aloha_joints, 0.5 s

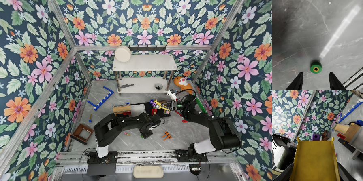R joints 7 85 33 52 -80 61, 278 -105 237, 4 100 -1, 48 -3 -88, 68. L joints -63 104 68 -51 1 -3, 148 11 49, 1 -3 -100, -87 -50 1, 46. Camera -125 84 908, 63 -1 -78, -2 -100 0
[-1.100, 1.818, 1.183, -0.889, 0.013, -0.055, 0.48, 0.130, 1.481, 0.582, 0.907, -1.400, 1.063, 0.72]

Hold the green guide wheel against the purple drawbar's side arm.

[-1.101, 1.850, 1.111, -0.782, 0.008, -0.064, 0.50, 0.130, 1.481, 0.582, 0.907, -1.400, 1.063, 0.54]
